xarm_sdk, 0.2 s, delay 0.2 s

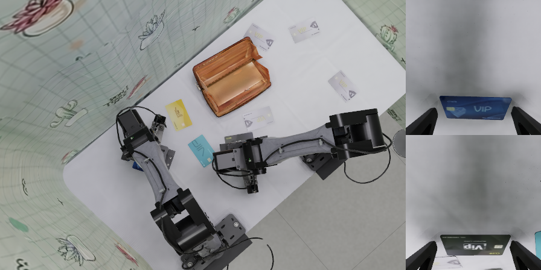R 153 -15 19, 16 -7 -99, 50 86 2, 91. L 312 210 22, -5 14 -99, -85 -53 -3, 91. Camera 173 115 1280, 7 -5 -100, -65 -76 0
right.set_servo_cartesian([152.5, -14.8, 19.4, 178.8, 9.8, 149.6])
right.set_gripper_position(845)
left.set_servo_cartesian([312.0, 210.1, 21.6, -178.2, 8.5, -57.7])
left.set_gripper_position(843)

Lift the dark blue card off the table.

right.set_servo_cartesian([158.8, -14.2, 20.4, 179.5, 10.0, 149.0])
right.set_gripper_position(850)
left.set_servo_cartesian([310.3, 210.8, 9.3, -179.9, 9.6, -58.0])
left.set_gripper_position(850)
